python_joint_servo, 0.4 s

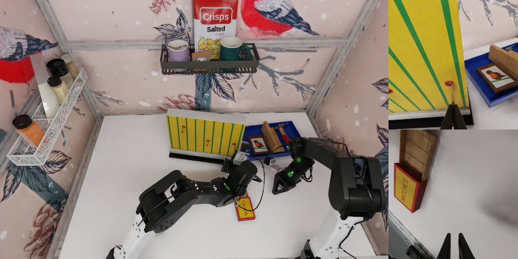R joints -3 106 67 -67 -22 -39, 263 -256 56, -23 40 -89, 49 -74 -46, 11. L joints -59 126 77 29 -49 -4, 393 -105 134, 96 -13 -23, -18 -96 -20, 4. Camera -121 64 888, 65 0 -76, -2 -100 -1
right.servo_j([-0.055, 1.842, 1.173, -1.167, -0.383, -0.686])
right.gripper.move(0.011)
left.servo_j([-1.031, 2.194, 1.338, 0.500, -0.863, -0.071])
left.gripper.move(0.004)

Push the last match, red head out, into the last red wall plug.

right.gripper.move(0.010)
left.servo_j([-1.022, 2.194, 1.334, 0.504, -0.864, -0.069])
left.gripper.move(0.000)
